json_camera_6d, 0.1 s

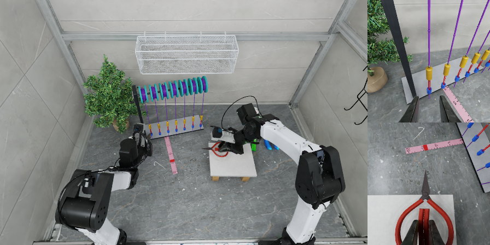R 158 110 897, -60 46 65, 3 -81 59, 14. L -164 58 930, 19 -57 80, 98 16 -13, 30. Camera 895, 0 -64 -77
{"right": {"position": [0.158, 0.110, 0.897], "rotation": [-0.796, -0.376, -0.474, 0.029, -0.806, 0.591], "gripper": 0.014}, "left": {"position": [-0.164, 0.058, 0.930], "rotation": [0.053, -0.808, -0.586, 0.980, 0.155, -0.125], "gripper": 0.030}}

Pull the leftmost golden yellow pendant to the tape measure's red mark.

{"right": {"position": [0.151, 0.129, 0.909], "rotation": [-0.791, -0.396, -0.467, 0.006, -0.768, 0.640], "gripper": 0.000}, "left": {"position": [-0.164, 0.058, 0.930], "rotation": [0.053, -0.808, -0.587, 0.980, 0.157, -0.126], "gripper": 0.030}}
